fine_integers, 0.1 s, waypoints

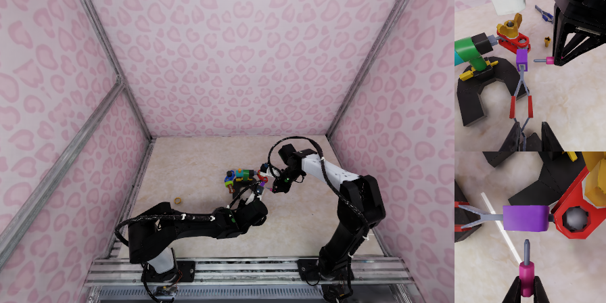R 305 -148 94, -3 33 -94, 85 -48 -20, 12. L 230 -50 117, 71 -41 -57, -50 -86 0, 22. Camera -133 67 872, 66 0 -75, -1 -100 -1
30463,-14805,9357,-24586,-13848,-1960,1198,23041,-4985,11706,24968,-6772,13154,2190

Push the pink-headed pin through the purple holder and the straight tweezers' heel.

30740,-14399,9414,-24597,-13804,-1975,0,23006,-4981,11813,24935,-6767,13144,2184
